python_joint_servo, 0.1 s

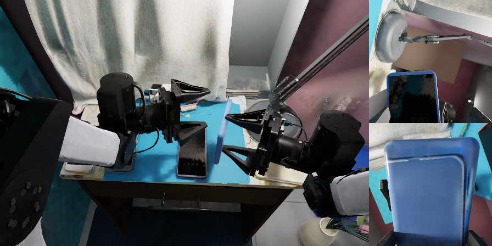R joints 8 104 30 64 -60 102, 341 -32 141, 36 93 -8, -37 6 -93, 74. L joints -9 111 46 51 60 -94, 399 23 146, 35 -93 -12, 29 -1 96, 85. Camera 46 38 581, 59 4 -81, 6 -100 -1
right.servo_j([0.144, 1.823, 0.529, 1.114, -1.055, 1.781])
right.gripper.move(0.074)
left.servo_j([-0.149, 1.929, 0.796, 0.898, 1.050, -1.637])
left.gripper.move(0.085)

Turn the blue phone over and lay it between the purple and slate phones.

right.servo_j([0.142, 1.823, 0.552, 1.197, -1.082, 1.769])
right.gripper.move(0.064)
left.servo_j([-0.150, 1.936, 0.799, 0.919, 1.075, -1.635])
